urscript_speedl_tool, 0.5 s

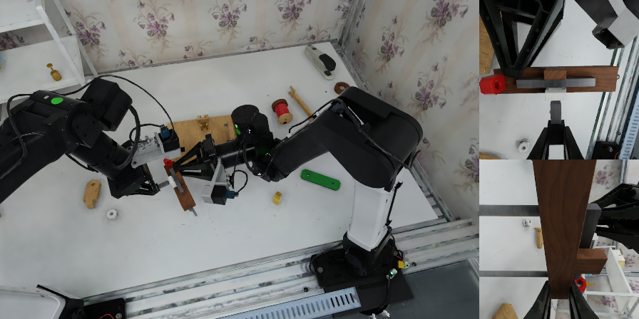R -129 587 349, -96 16 -23, -19 -98 10, 19. L -178 555 286, 38 93 0, 43 -17 -89, 15. Camera 712, 0 84 54, 100 0 0

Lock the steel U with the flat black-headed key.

speedl(in_tool([0.000, 0.002, 0.000, 0.00, 0.00, 0.00]), a=5) # right
rq_move(255) # right
speedl(in_tool([0.008, 0.001, 0.002, 0.00, 0.00, 0.00]), a=5) # left
rq_move(255) # left
